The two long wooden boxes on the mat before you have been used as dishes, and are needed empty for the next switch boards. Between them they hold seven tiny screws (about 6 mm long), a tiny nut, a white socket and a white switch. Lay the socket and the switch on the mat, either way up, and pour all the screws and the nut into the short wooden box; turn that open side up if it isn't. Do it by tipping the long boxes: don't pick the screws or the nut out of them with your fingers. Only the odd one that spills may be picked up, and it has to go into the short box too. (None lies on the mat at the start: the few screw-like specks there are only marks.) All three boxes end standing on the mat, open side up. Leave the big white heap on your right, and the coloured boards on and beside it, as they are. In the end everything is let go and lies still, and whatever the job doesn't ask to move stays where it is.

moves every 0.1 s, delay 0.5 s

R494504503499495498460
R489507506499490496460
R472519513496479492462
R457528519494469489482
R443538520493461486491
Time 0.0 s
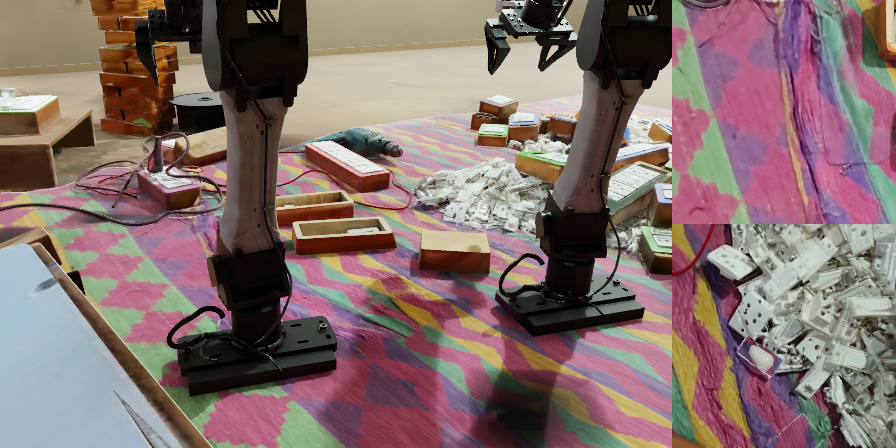C522 R580538520488587548596499526095 L447535482484588546596503527095

R437543520493457485500
R434545512495455485500
R433546506495455485500
R434546497496455486500
R435547492496456486500
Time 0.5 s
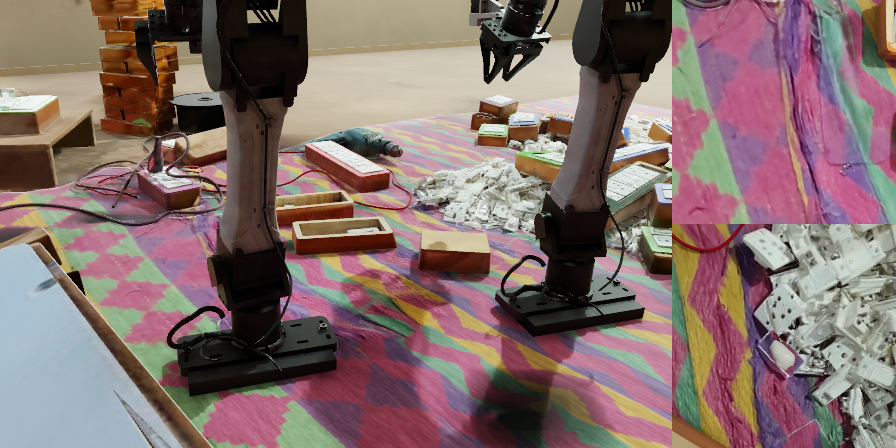C522 R569544523483591538588497547038 L447535482484588546596503527095

R438547484497456487500
R441548479497457487500
R447545474497460488500
R453545472497463488500
R467534478498473491500
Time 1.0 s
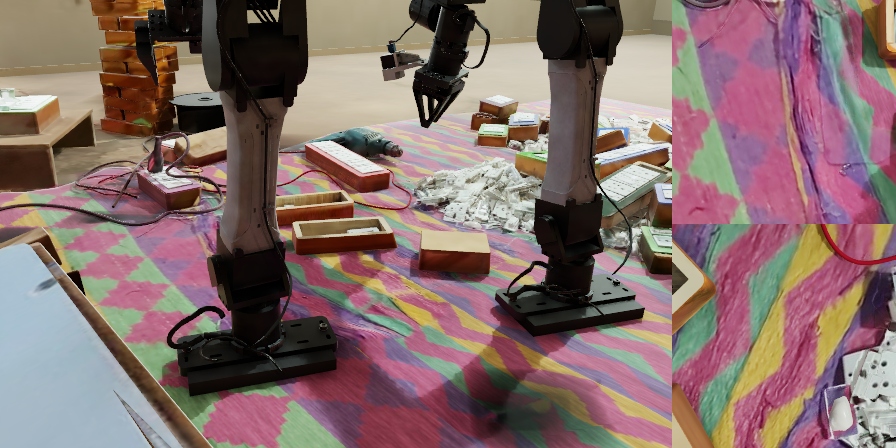C522 R541564524484598514546495589038 L447535482484588546596503527094

R478523485498481494500
R490510494500490496500
R497504499501494497500
R498501501501496498500
R498500501501497498500
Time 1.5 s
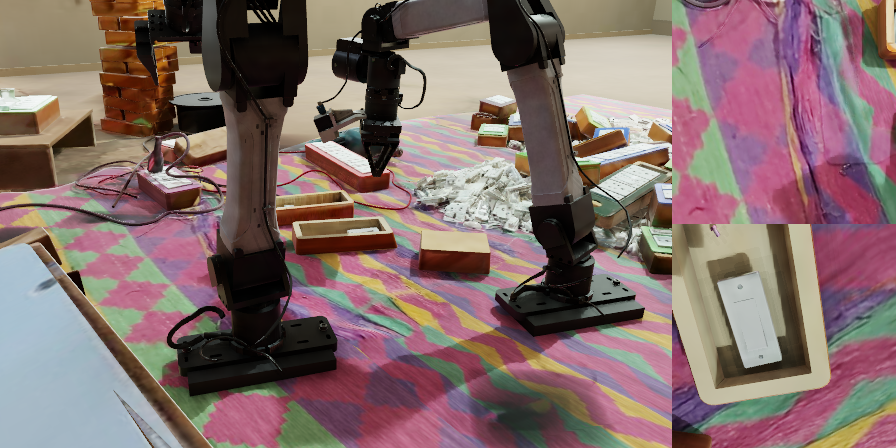C522 R518583513495600500495499600038 L447535482484588546596503527094

R499500500501497498500
R499500500501497498500
hold
hold
hold
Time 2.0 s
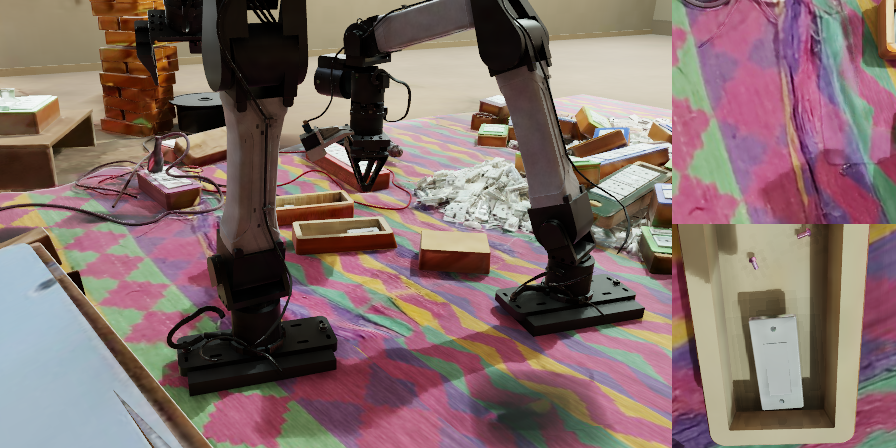C522 R514587511497600499485501599038 L447535482484588546596503527094

hold
R501500499
R502500498
R502500498
R502500498
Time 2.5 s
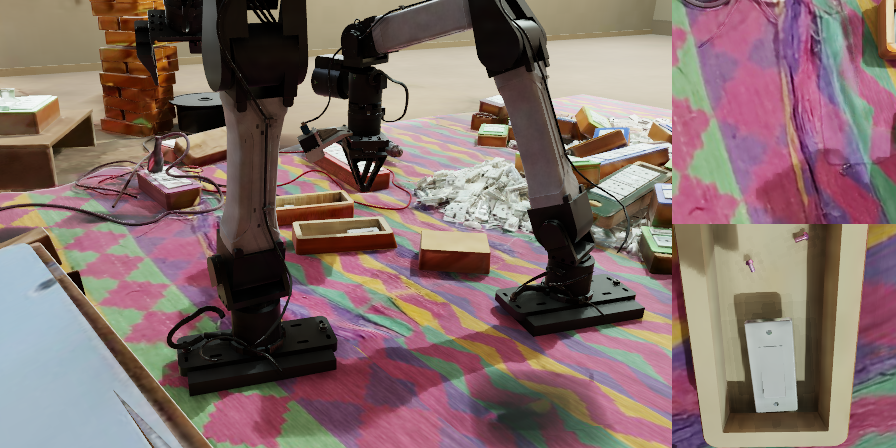C522 R514588511498600500482499598038 L447535482484588546596503527094

R502500498
R499506500500499501500
R496513502501497502500
R496528501501495502500
R497543500501494502500
R499542498500495501500
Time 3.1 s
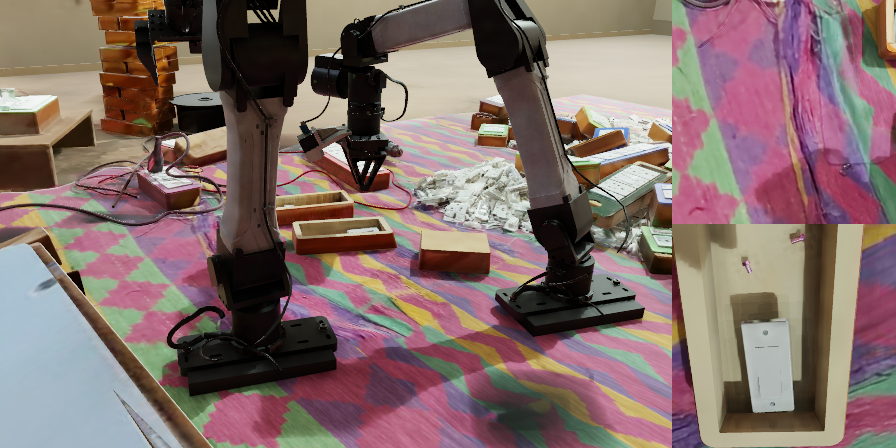C522 R513587511498600501482499598038 L447535482484588546596503527094

R499534499500496501500
R496520502501498503500
R495511503502499503500
R496507502502500503500
R497507501
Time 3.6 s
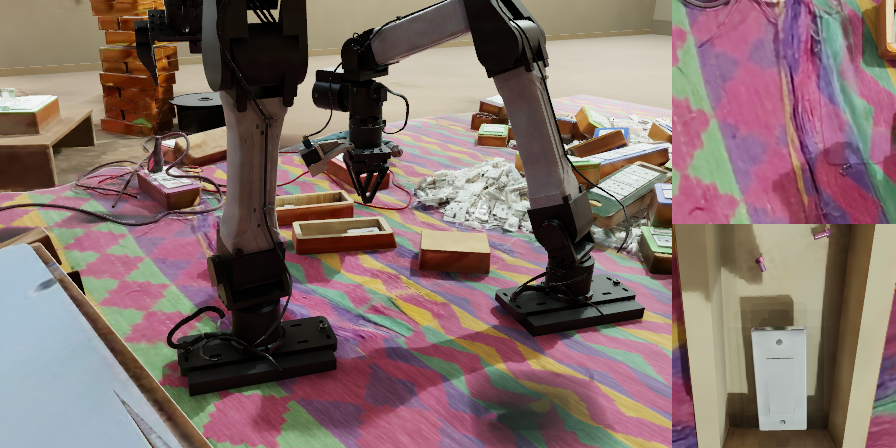C522 R515593510500600499479501598038 L447535482484588546596503527094

R498507501
R498506501
R498504501
R498501501
R497507502
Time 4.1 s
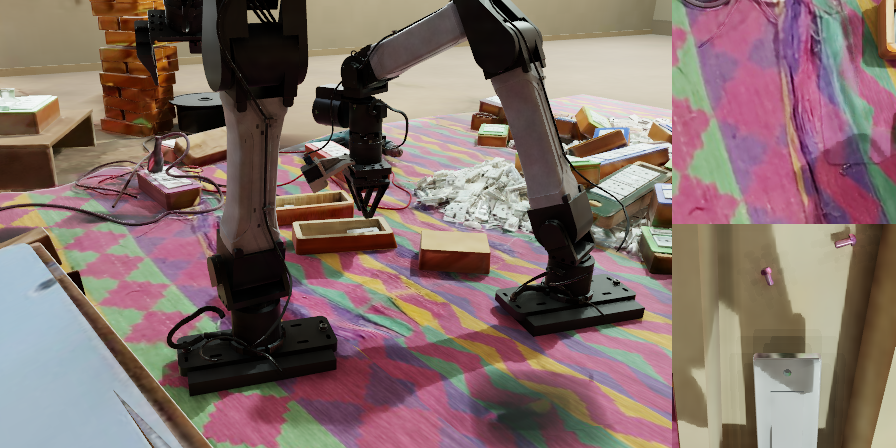C522 R515600510500600499476501597038 L447535482484588546596503527094

R496513503501500502500
R497518502
R498521501
R499521500
R501519499499500499500
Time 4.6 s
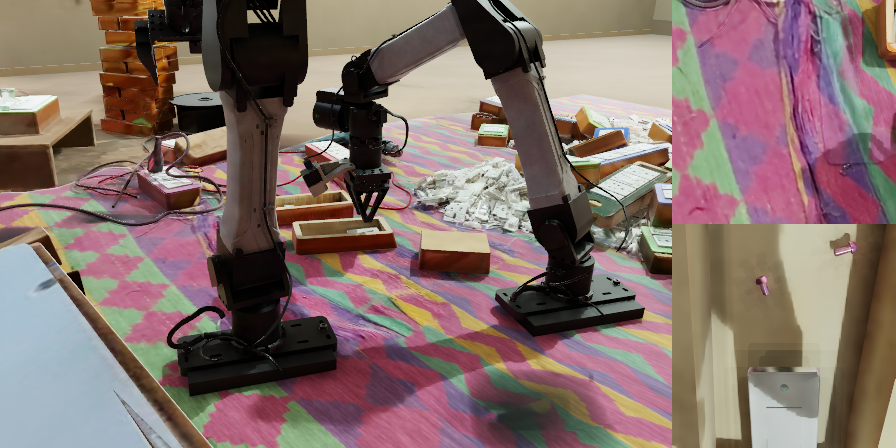C522 R515602510499600500476500597038 L447535482484588546596503527094

R501513500
R500508500
R500504500
R501503499
R501503499499500499474
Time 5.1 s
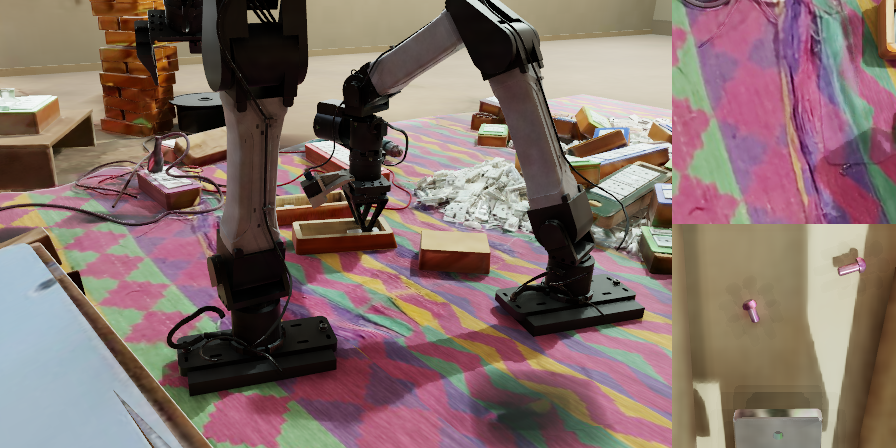C522 R514607510498600501476499597038 L447535482484588546596503527094

R501503499499500499474
R501503499499500499487
R501503499499500499489
R501503499499500499489
R501503499499500499489
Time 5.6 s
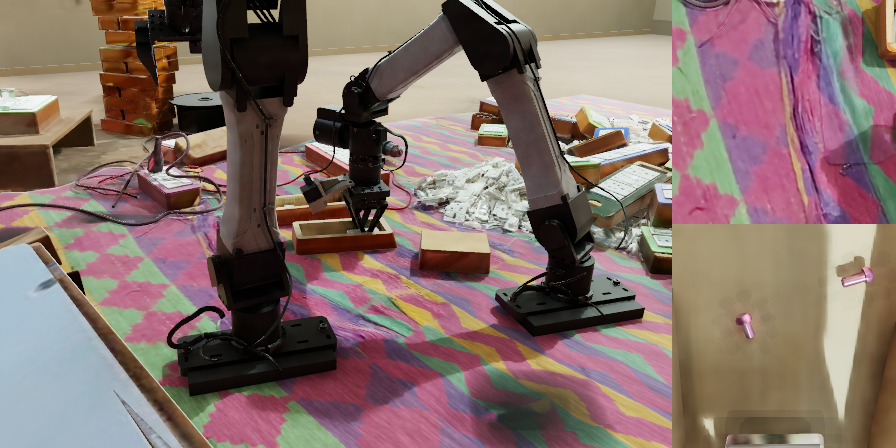C522 R514610510498600501476499597032 L447535482484588546596503527094

R501503499
R501503499
R501503499
R501503499
R501503499
R501503499
R502503499
R502503499
R504493494497501497490 L500503508500499499460
R506484489495501494490 L500505515499499499460
R505471489495501494490 L501515534497498497475
R503459490496501495490 L504521551496499496495
R500454495498502498490 L508526563496499496500
R500455497499502500490 L511527567497498497500
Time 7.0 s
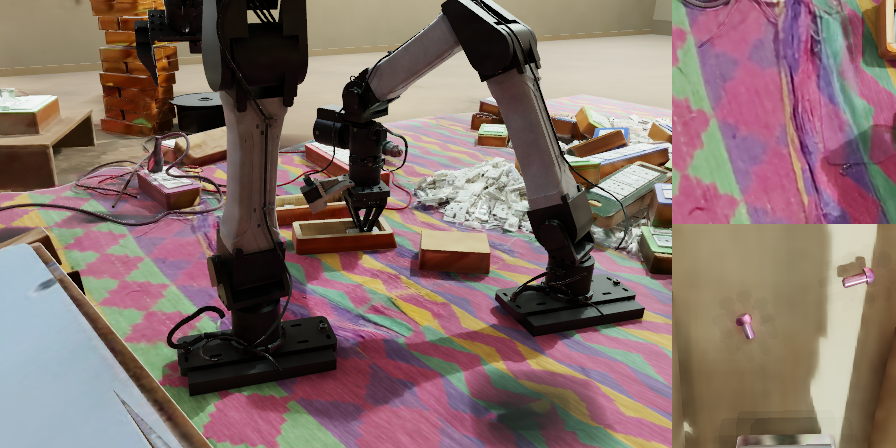C522 R514610510498600501475499597024 L447535482484588546596503527085

R508466501500503501490 L517529565497498498500
R515474504501504501490 L520532563497498499500
R533479514502507503490 L525536559497498499500
R550480524504510504490 L528539556497497500500
R565487534505514506490 L532542551496497501500
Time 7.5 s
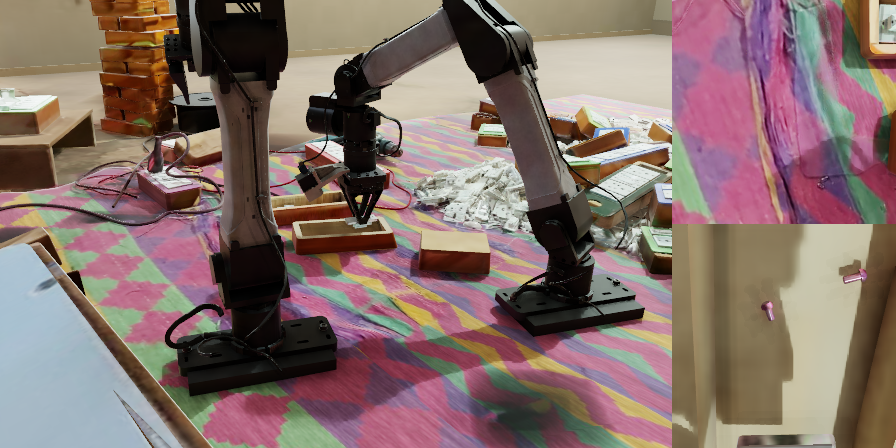C522 R513602509502600498474503596024 L450546497492593536597499525052

R564494542509514508490 L534544548496498501500
R544509532508510507490 L534544541496498502500
R525521522507506506490 L534544535496498502500
R507517513507502505490 L526532525498499502500
R500511509506500504490 L518521519499499502500
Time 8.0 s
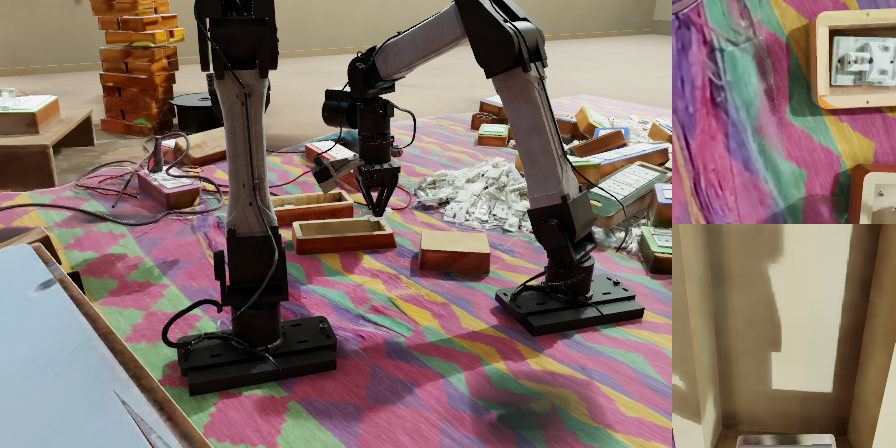C522 R523601512504600495481505598024 L461564519497597525597497522051

R498505509505500503490 L507507512
R499503507503501502490 L501500509502498502500
R500501505 L500498506
R501499503 L500499505
R502498503 L500499504
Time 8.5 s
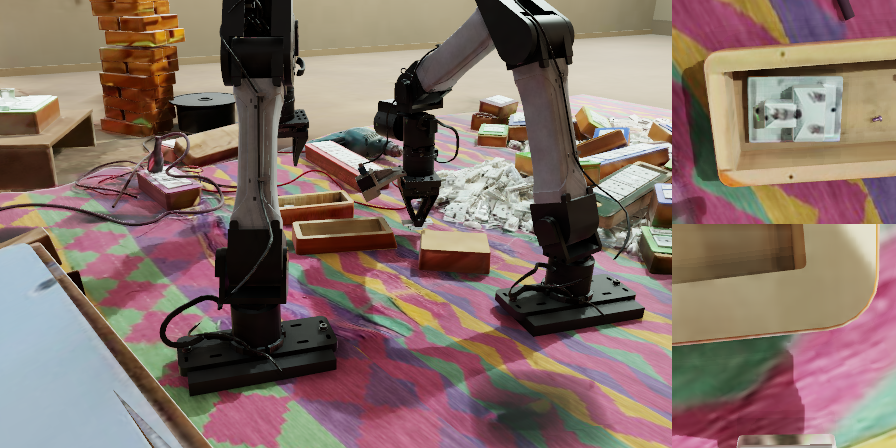C522 R540609519501600497494504600024 L475583531497599516598499520051

R502498503 L500499504
R502498503502501501524 L500499504
R502498503502501501524 L501500502
R502497503501501501516
R501495504
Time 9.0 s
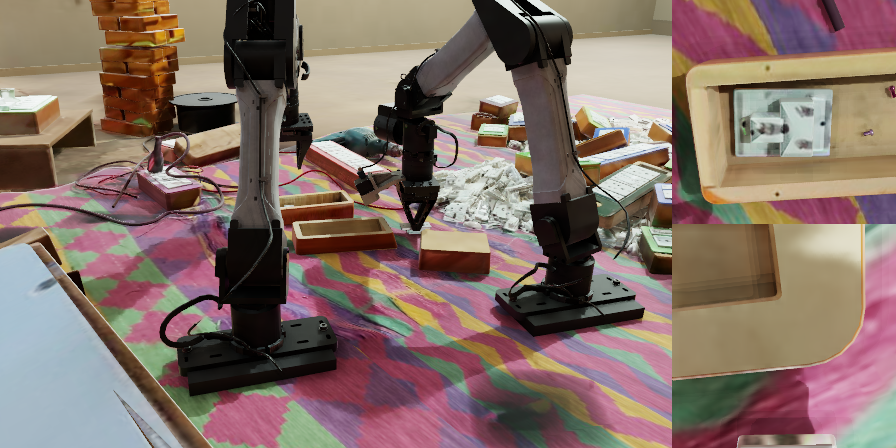C522 R540611520500600499493501600024 L476585533497599516598500520051

R500495504
R500495503
R499495502
R498495502
R498496502
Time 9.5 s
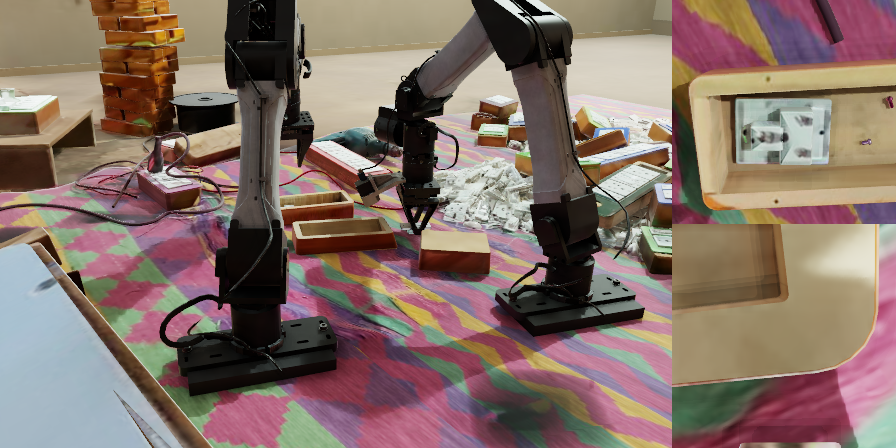C522 R540612519500600499494501600046 L476584535495598517598501521051

R498496502
R498496502
R499496502
R499496502
R499496502
R499496501
R499497500
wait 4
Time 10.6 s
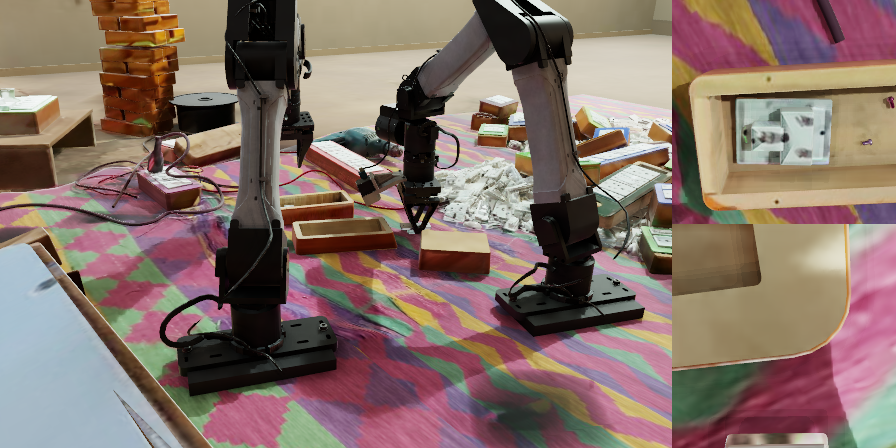C522 R540611520500600499494501600046 L476584535495598517598501521051

R502493496498500499500 L500507505501500500500
R504486493497500498500 L500514510503501500500
R505473493497500498500 L499531514
R505464492497500498500 L498546515
R506467488497502497500 L498547510500501500500
R508475483496504496500 L498539506499501500500
R510473469494508492540 L498520505
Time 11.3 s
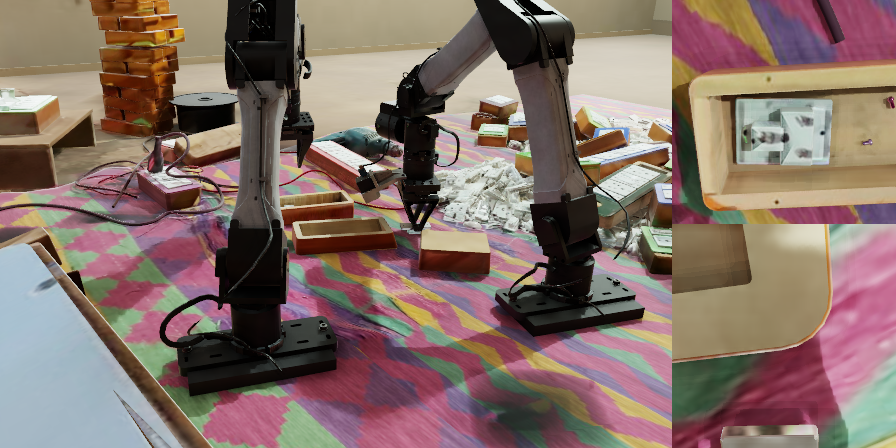C522 R540610521499600500494500600046 L476585535495598517598501521051

R511465461494511489540 L498507505
R506457451496515488529 L498503504
R504454443498517487509 L498503502
R504474439498518487505 L497503501
R504493441498518486500 L497503500
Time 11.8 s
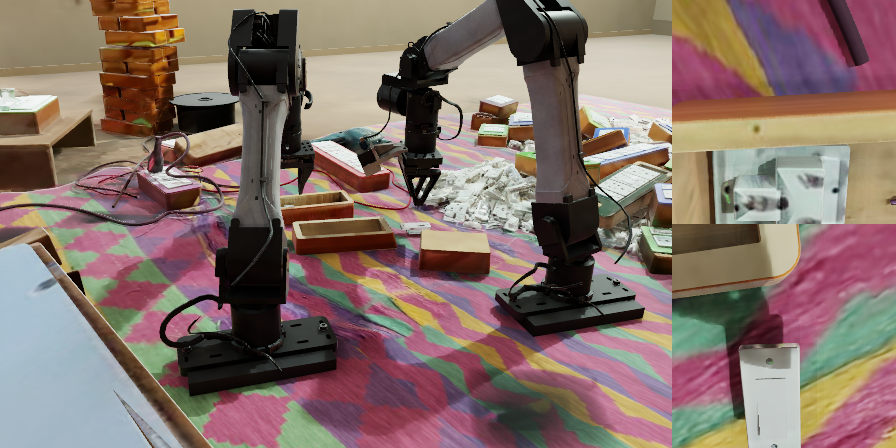C522 R540597520498600501495499600056 L476600537495599515598502521051

R507509454497514487500 L498509502
R511518465496509487500 L499515504502501499500
R513516480498507490500 L500518504
R511511488499505492500 L500521502
R510507492500503493500 L501520501500500499500
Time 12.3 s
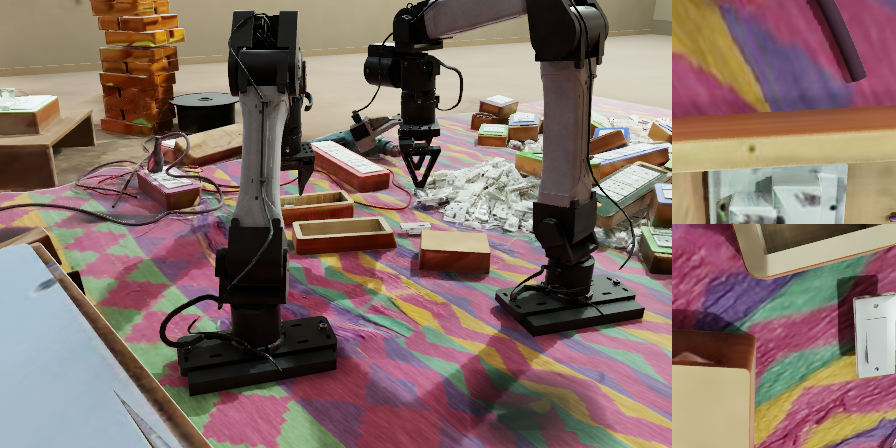C522 R537581503504600500507499600094 L476600538495599516598501521051

R509506494500502494500 L501518501
R509506494500501494500 L501513501
R509506494499501494500 L500507501
R507505494499501495500 L500502502
R505504496499501496500 L501499501
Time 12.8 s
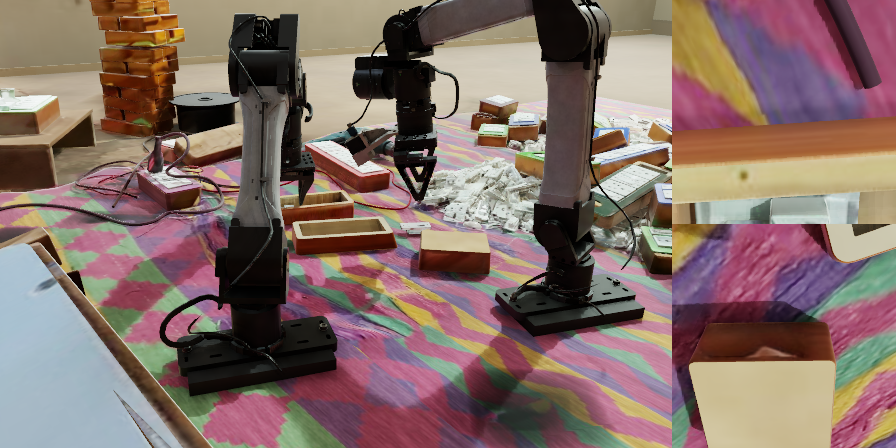C522 R537583494511599497515501599094 L476606538495598517598501520051

R504503497 L501499500499500499460
R503502499 L501499500499500499460
R502502499 L500499500499500499477
L500499500499500499477
L500499500499500499477
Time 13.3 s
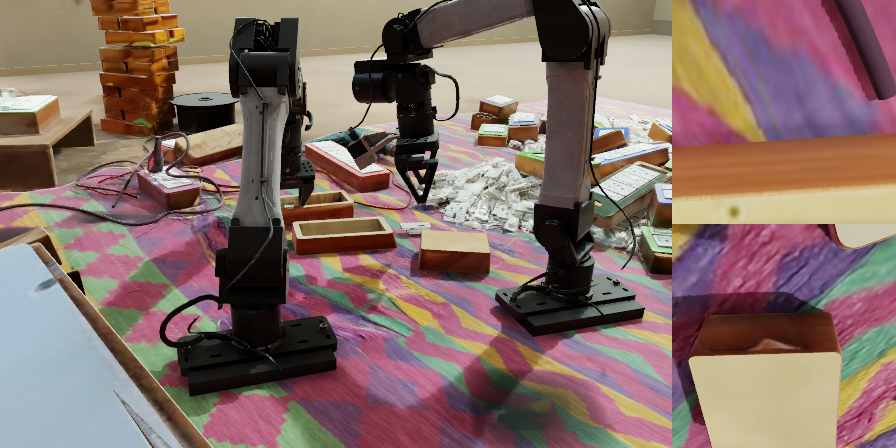C522 R539584493513599497517500599094 L476609538495598517598501520051

hold
hold
hold
hold
hold
hold
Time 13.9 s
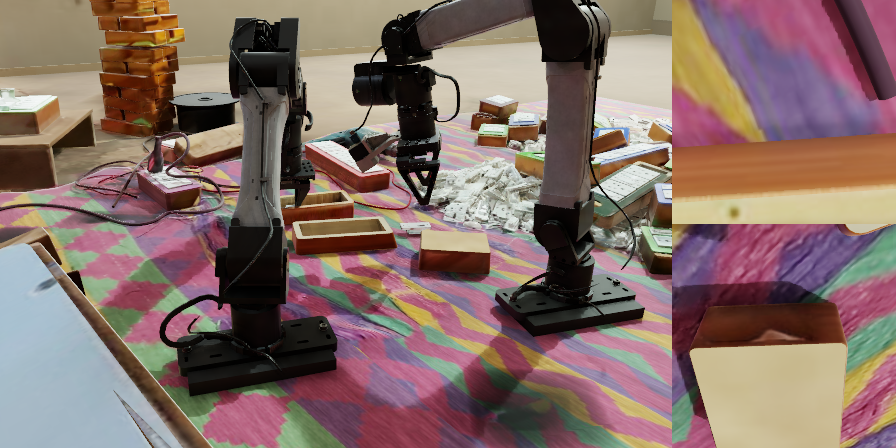C522 R540584492516599497517500598094 L476609538495598517598501520036

R497508502501499502500 L502493495497500500490
R494515504503498504500 L505486490494499500490
R496530502504496505500 L506474491495499500490
R494539503506495507500 L507467491496499500490
R495534502506495507500 L506466493497498500490
R494523504506495507500 L505466496499498500490
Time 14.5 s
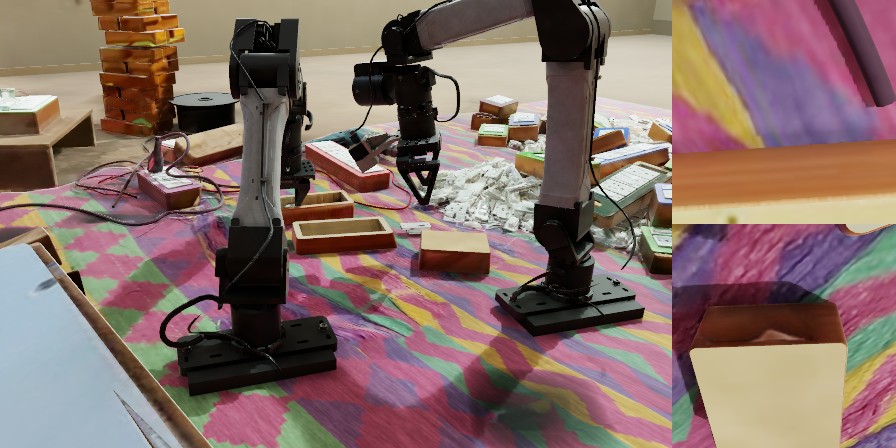C522 R540584492516599497517500598094 L476609538495598517598501520036

R488508509507496508500 L500473495500493500490
R487501510507496508500 L495481492501489500490
R486496511507496508500 L480485485501478500490
R488496510506497507500 L467481481503469501490
R489495509505497507500 L450485477505460501490
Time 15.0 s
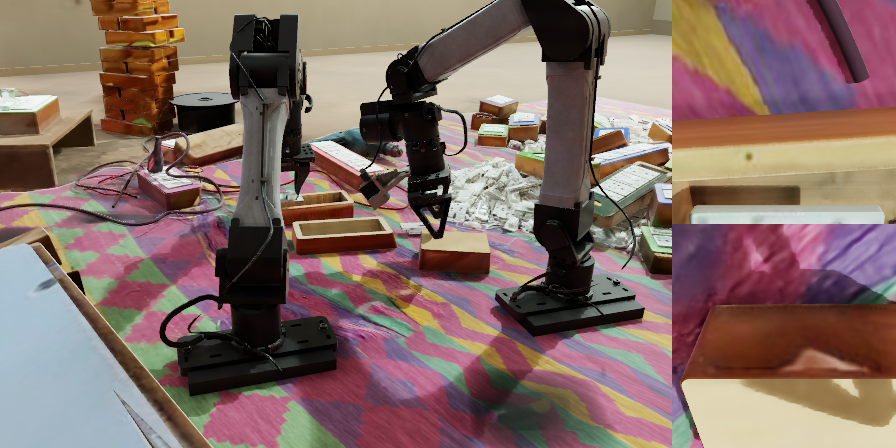C522 R546598487521597493516504599094 L476600538495599514598502520036

R489496508505497507500 L437487477508454502490
R489503509505497506500 L435499481509455503490
R491511508504498505500 L439511485510458504490
R496520506502499503500 L460522493509472504490
R498525504 L477526498507484504490
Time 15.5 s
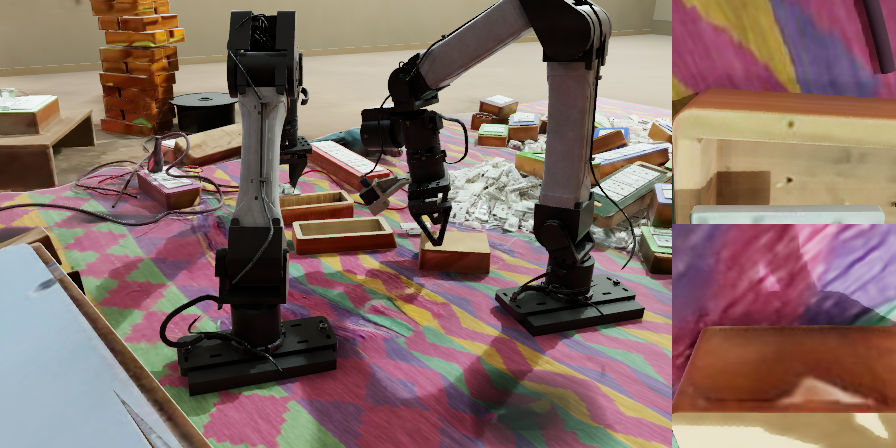C522 R545600487520598495515502599094 L475597537495599512594501533036

R501525502 L490517504507492504490
R504524501499501499500 L494512505506496504490
R503518502 L497510502504497504490
R501512503 L498510499502498503490
R500508503 L498507499501498503490
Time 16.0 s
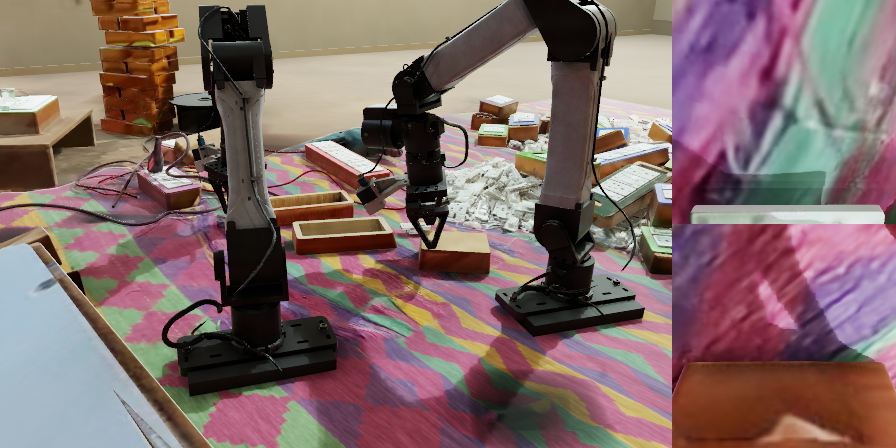C522 R543602489514599500512498599094 L452604525490599506567502574036

R501507502 L498505498501498503490
R502507501 L498505498501498503490
R502506501 L498505498501498503490
R502503501 L498505497500498503524
R502501501 L499505497500498503524
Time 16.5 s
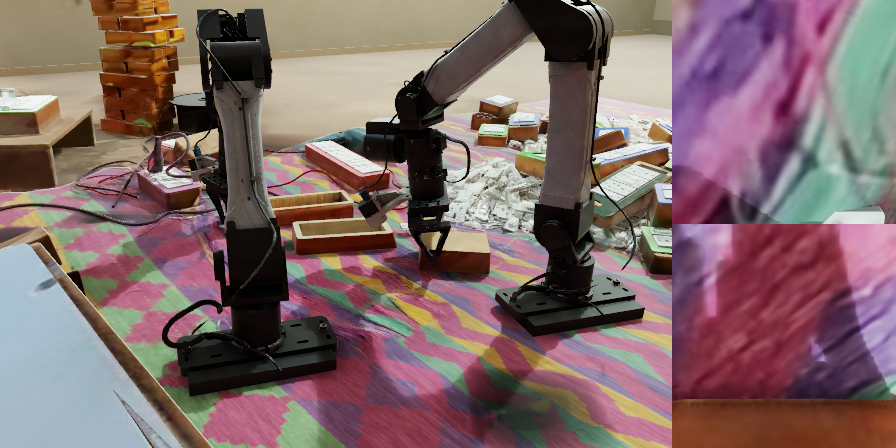C522 R543608489513599501511498599094 L451609525489599509564500577036

L498503498500498502519
L498501499
L498499500
hold
R500500499500500500473
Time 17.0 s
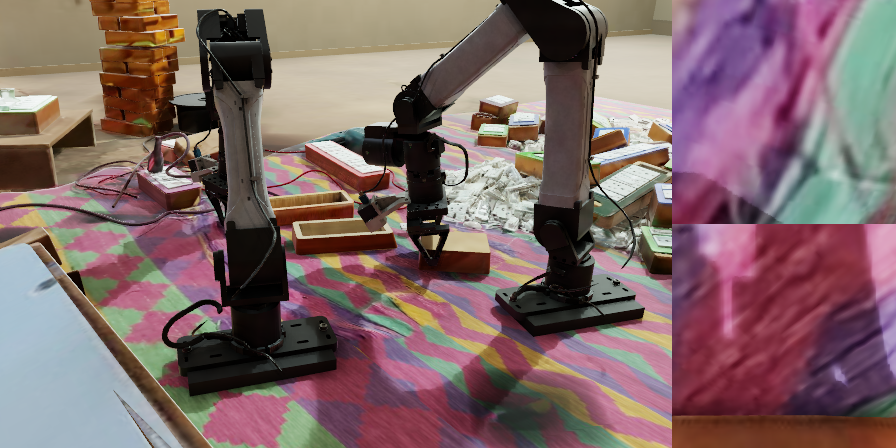C522 R543609489514599500512499599094 L450610525489599509563500577048

R500500499500500500473
R500500500500500500486
R500500500500500500487
R500500500500500500487
R500500500500500500487
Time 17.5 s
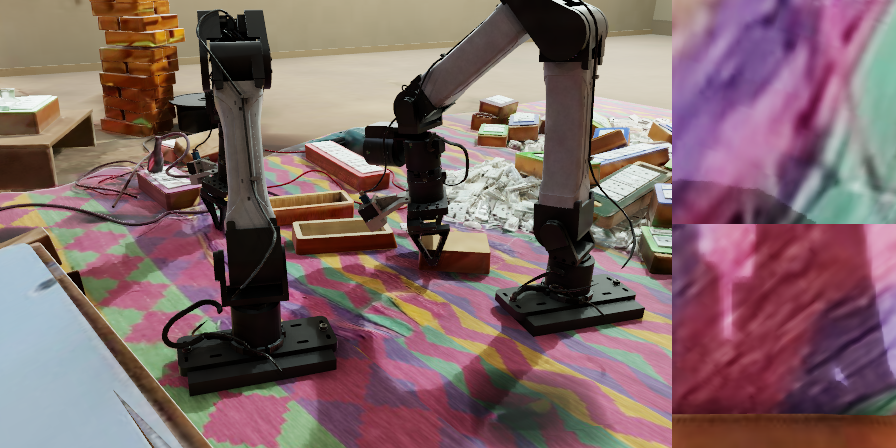C522 R544609489514599500512499599088 L450611525487599509562501579058

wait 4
R503494498499500499490 L500492497499500500500
R505488496498500498490 L501485493497500500500
R504478496 L502472494
R502468496498499499490 L503458496499500499500
R492464499499498506490 L510458494500496493500
R485465499499497513490 L517463491500493487500
R475458497497494524490 L532469474496486474481
R465450495496493534490 L545470462492481463481
R455442497496491543490 L551465453491476455490
R447438498497490549490 L554462446489474451500
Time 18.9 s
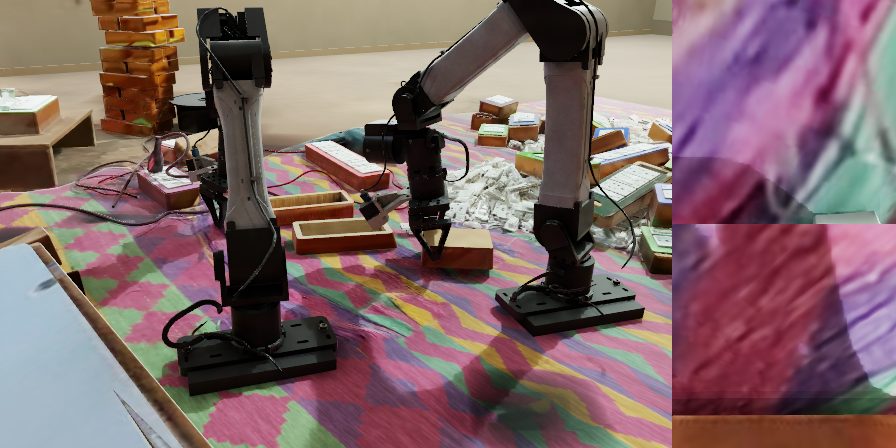C522 R544607489516599498512500599081 L450607523487599507562503579058

R442439501499489552490 L556463442488473449500
R439440503501488555490 L559463443487473448500
R439443503502487556490 L558461445488473447500
R442446502503487556490 L557458448488473447500
R446451501503487555490 L553458452489474450500
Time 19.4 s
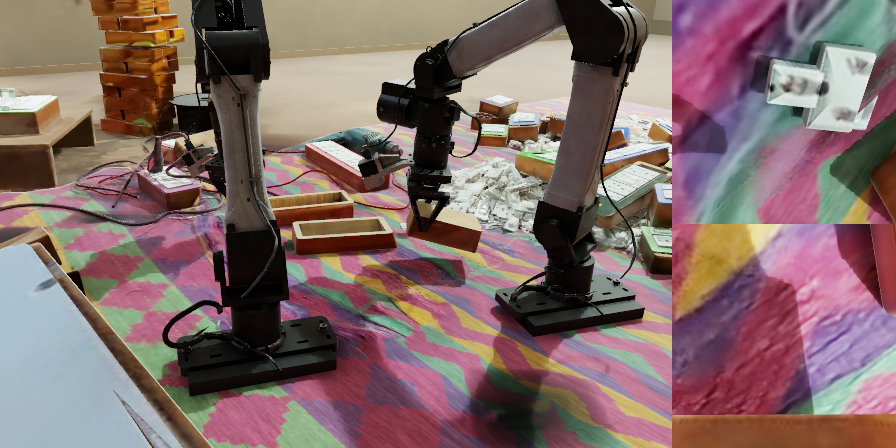C522 R538596490491600498508503600081 L458598517510599505549491587040

R449451502505487554490 L549458455490475452500
R455454502505488550490 L538465465492480462500
R459454502506490546490 L527471475493485472500
R465458502506491541490 L517476489496490481500
R469463501505491536490 L512480496497493485500
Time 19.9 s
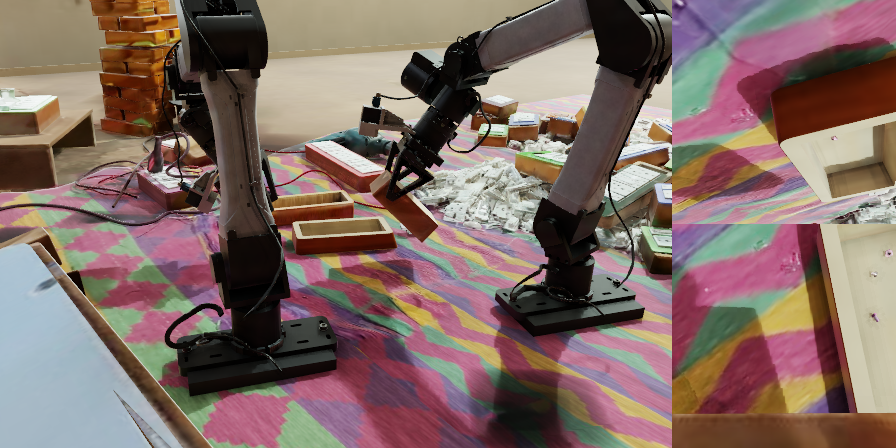C522 R521583491438578492497508600081 L475588492563578505507488599040

R473467500504491532490 L509482499497495488500
R477468498505491530490 L508483499497495489500
R482474496503492524490 L507484498497495490500
R486480494502492519490 L507484498496496490500
R489479494503493515490 L506486498497496491500
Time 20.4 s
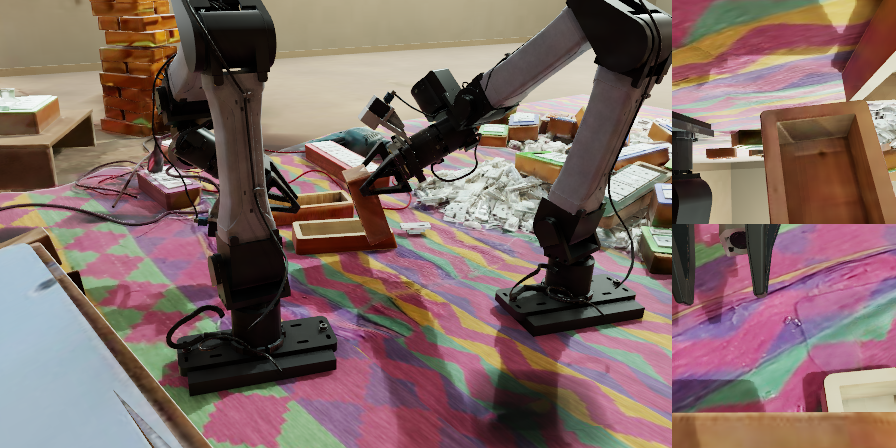C522 R509581491411544488489505599081 L485583480581557513487495599040

R492478493503493512490 L506489498497497493500
R494478492504494510490 L503492499498498496500
R494479491504494508490 L502496499
R495482491503494507490 L500498500
R495483491503494507490
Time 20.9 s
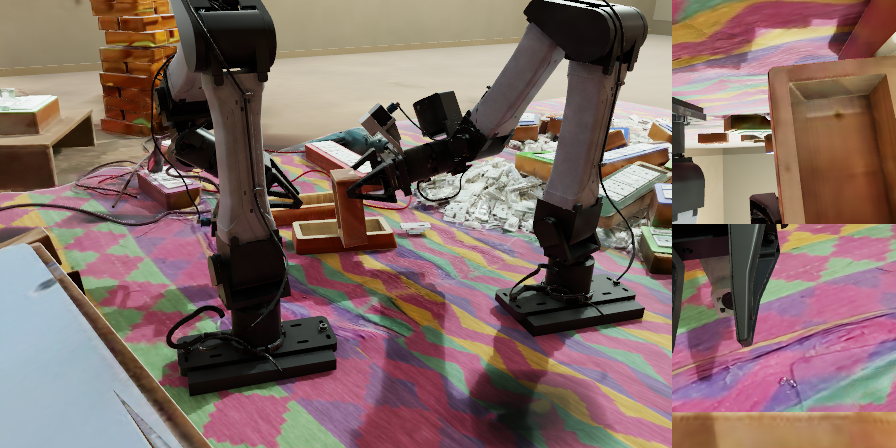C522 R503582493404525486487505599081 L486581480584553515484497599040

R496484492503495506490
R497487494503496505490
R498491497502498503490
R499494499
R500496500
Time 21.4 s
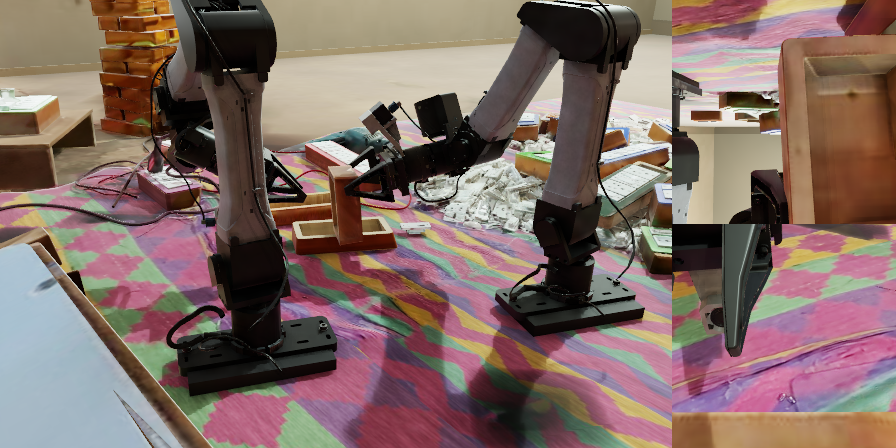C522 R502580493403521485485503599081 L487579479586549516482500598040

R500497501
R500498501
R500498501
hold
hold
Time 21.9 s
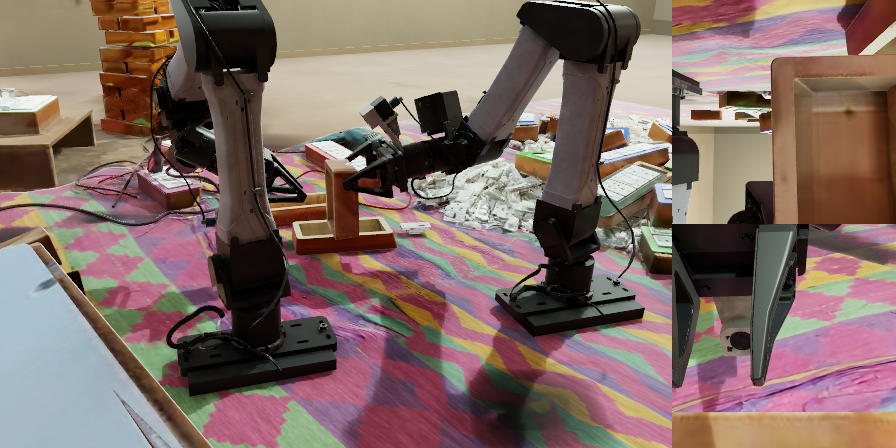C522 R501577491403517481481501598081 L487579479586549515482501598040

hold
hold
hold
hold
hold
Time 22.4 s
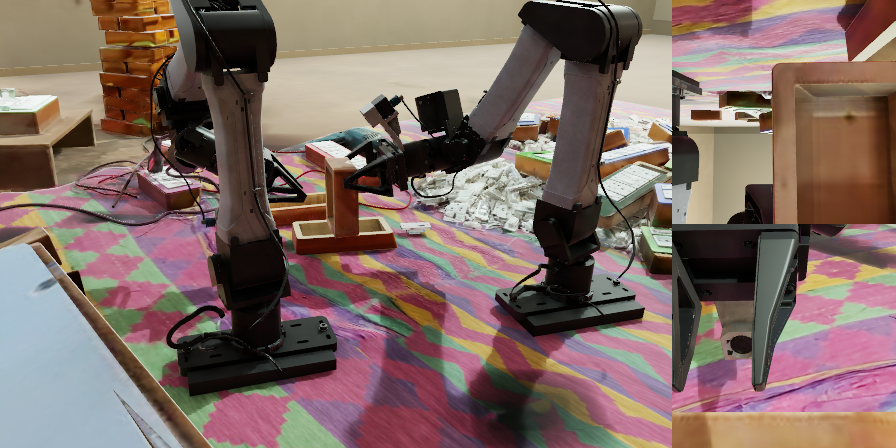C522 R501576491403516481481500598081 L487579479586549516482500598040

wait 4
L503505505501499500500
L506509510501497501500
L518517512501497501500
L529523510
L532522502499500498500
L526516500499501497500
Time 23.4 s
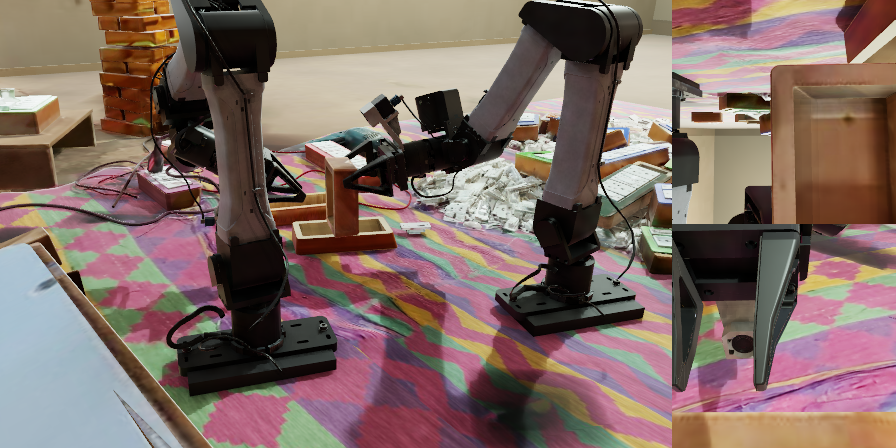C522 R501576491403516481481500598081 L487579480586549515482500598040

L516509502501500497500
L511504501502500497500
L508502500502500497500
L508500499502500496500
L508501498501501496500
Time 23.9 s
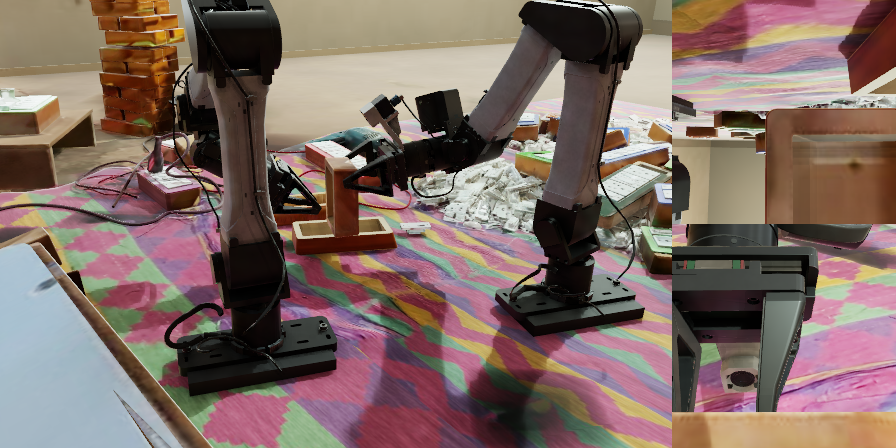C522 R501576491403516481481500598081 L493585481584552515481502598040

L508501497501501496500
L510502500502500497500
L510504504
L512505507
L512506509
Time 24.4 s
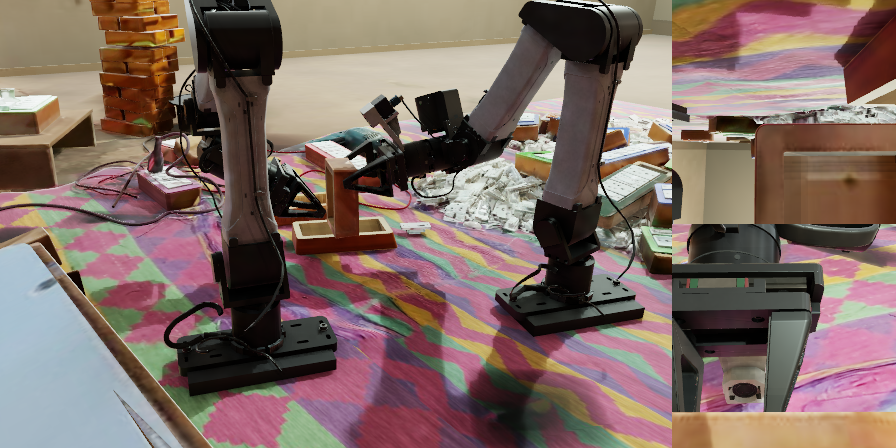C522 R501576491403517481481501598081 L494586482583553516480502598040

L514508508
L514508507
L513507505
L511506503501500500500
L506503503
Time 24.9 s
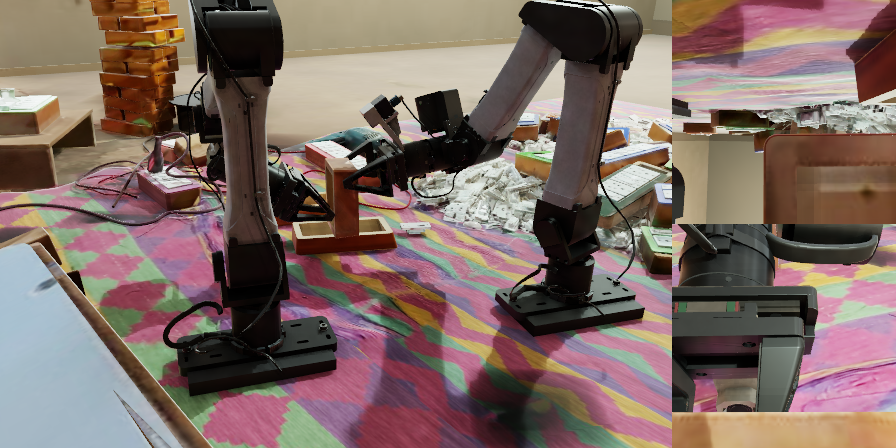C522 R501576491403517481481501598081 L498588482585550516481502598040

L502501504
L500501503
L500501502
L500501502
hold
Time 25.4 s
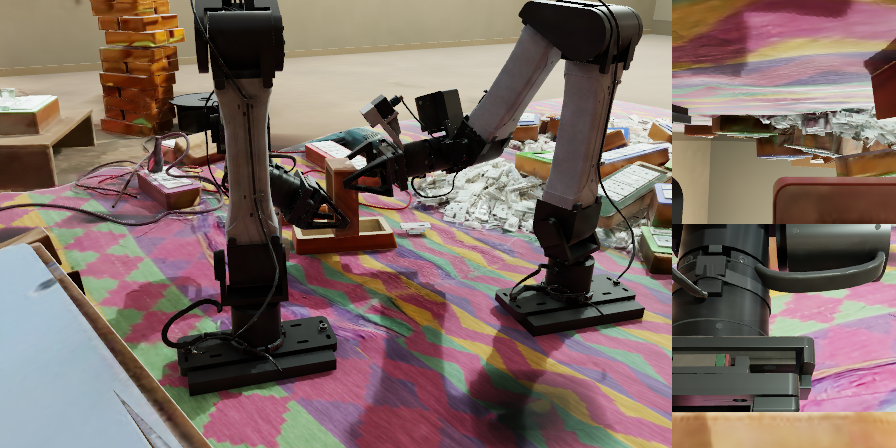C522 R501576491403517481481501598081 L504591482585550515481503598040

L500501501501500500460
L501501501500500500460
L501501500500500500482
L500501500500500500489
L500501501500500500489
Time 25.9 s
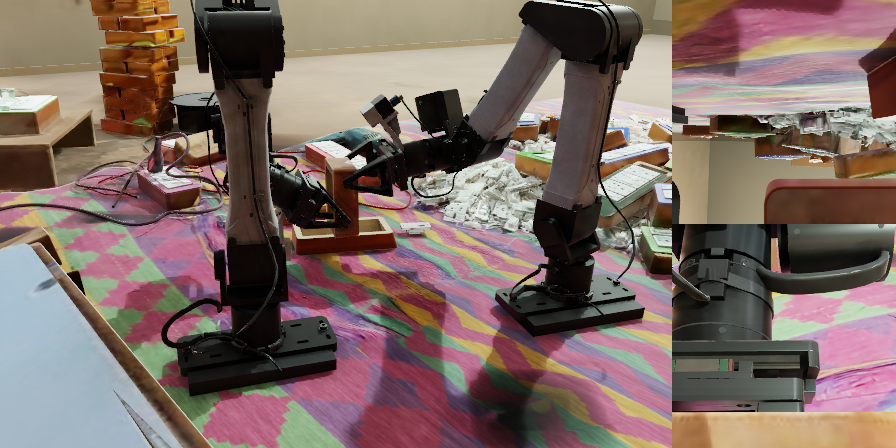C522 R501576491403517481481500598081 L504591483585550515481502598040

L500501501500500500489
L500500501
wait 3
R500500500500500500514
R500500500500500500514
R500500500500500500511
hold
hold
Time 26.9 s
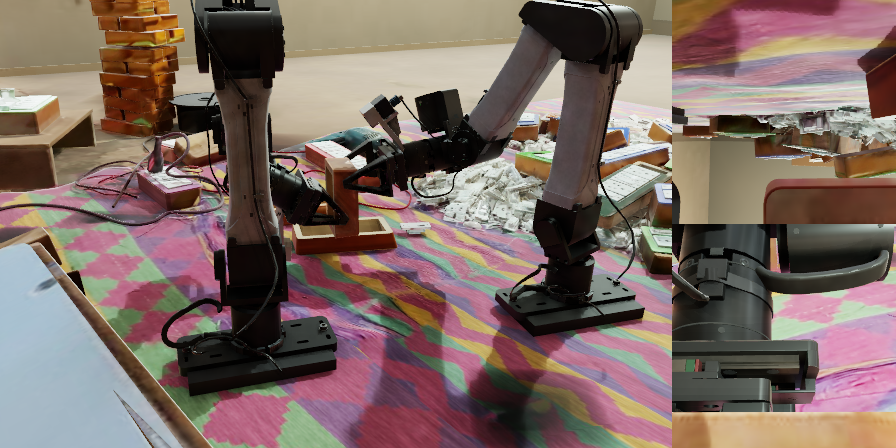C522 R501576491403517481481500598081 L504591483585550516481501598012

hold
R510502497498497499500
R521504494497495498500
R538502495496495498500
R552501498496496498500
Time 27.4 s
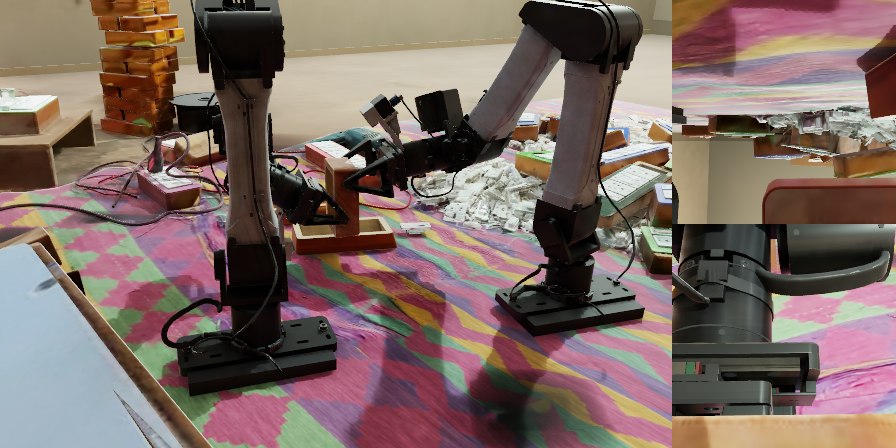C522 R501576491403517482481500598094 L504591483585550516481502598011

R550502498495498495500 L497503494502505508490
R542505495494498493500 L495506489505511515490
R532503493494498491460 L494503488510518524490
R529503494494499489460 L494498490514524530490
R530501494493500487465 L494492495519526533490
R531499495493502485485 L492490497520526533490
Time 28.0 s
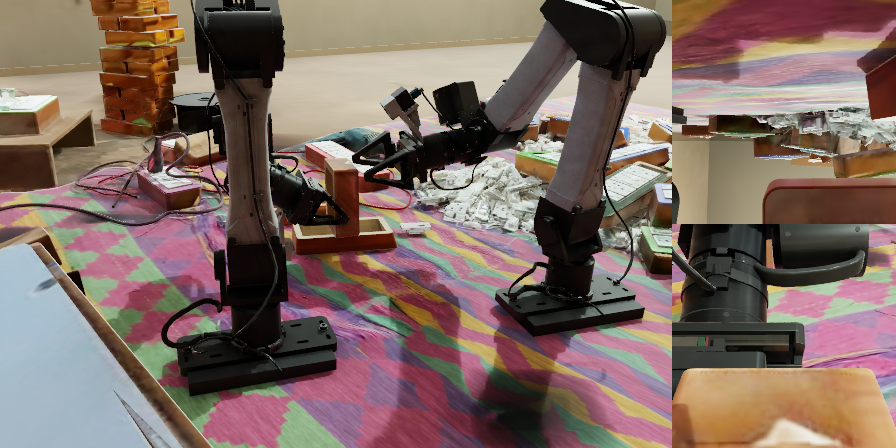C522 R509574494403517482482499598094 L504591483585550516481502598011

R536496500494504482492 L491493498520526534490
R539494503495506480500 L489495500520525534490
R534492506496506483500 L488497502521525535490
R527495505496505487500 L487496504523524535490
R517503498494502492500 L487495508525524535490
